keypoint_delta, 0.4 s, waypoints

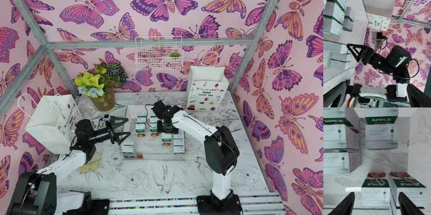R 25 800 480, -2 95 31, 100 3 -3, 63. L -168 684 428, 91 8 41, 1 -98 18, 92. Camera 919, -1 78 62, 100 1 0

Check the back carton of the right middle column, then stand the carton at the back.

R499503490490500490499504490 L500500501501495498499504498
